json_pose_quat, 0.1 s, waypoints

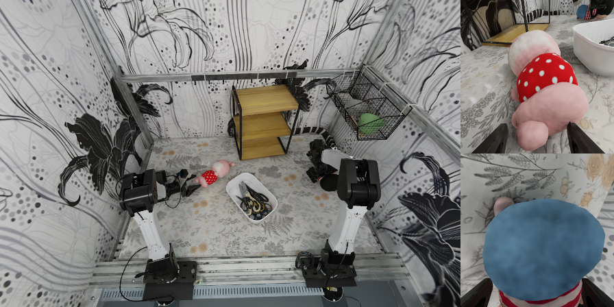R 403 -422 46, 12 -48 -87, 23 -84 49, 89. L 394 242 45, 46 -85 -27, -89 -46 -8, 58. Camera -128 55 874, 65 0 -76, -2 -100 -3
{"right": {"position": [0.403, -0.422, 0.046], "rotation": [0.252, 0.959, 0.129, 0.029], "gripper": 0.089}, "left": {"position": [0.394, 0.242, 0.045], "rotation": [0.287, 0.669, -0.435, 0.531], "gripper": 0.058}}

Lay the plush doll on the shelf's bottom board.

{"right": {"position": [0.410, -0.424, 0.044], "rotation": [0.253, 0.958, 0.128, 0.041]}, "left": {"position": [0.401, 0.242, 0.044], "rotation": [0.269, 0.673, -0.436, 0.534]}}
